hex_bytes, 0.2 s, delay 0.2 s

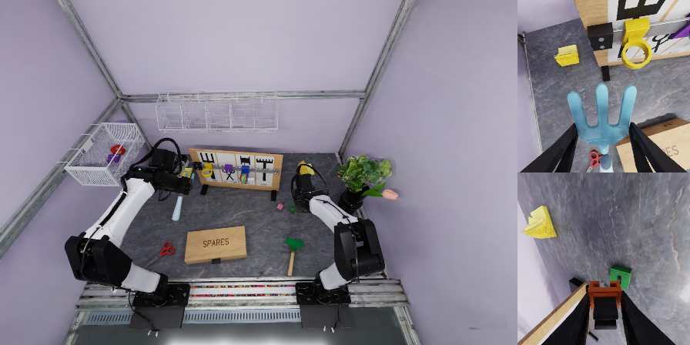R 183 807 486, 1 87 50, -1 50 -87, 38. L -321 678 486, 6 87 48, 97 6 -22, 65. Camera 886, -1 77 63, 100 1 0

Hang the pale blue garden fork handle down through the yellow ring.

78D7A57C195680B80EAB691F84477981F94A7F55FA
